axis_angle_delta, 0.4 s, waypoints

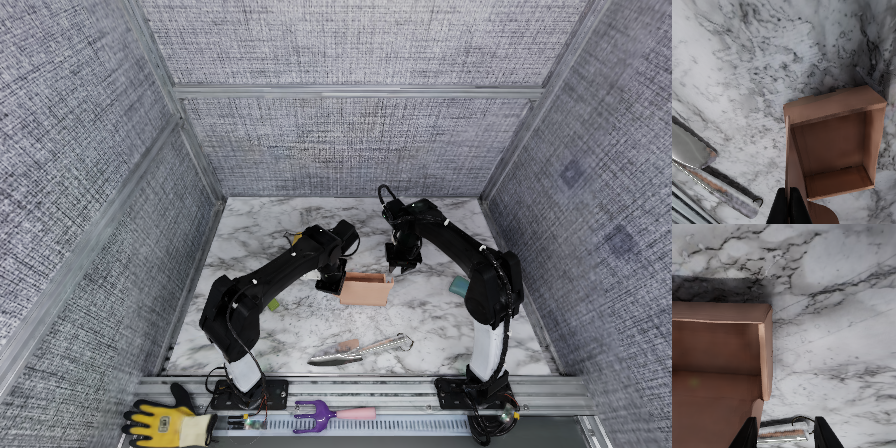R 318 -118 119, -9 7 -99, -3 -100 -7, 34. L 255 71 130, 4 -15 -99, 96 -27 8, 2. Camera -124 72 881, 64 0 -77, 0 -100 0

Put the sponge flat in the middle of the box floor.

right position: 0.6 -7.1 0.4; rotation: -0.01 -0.15 0.99 10.9; gripper: 4.3
left position: 0.0 0.0 0.0; gripper: 0.1
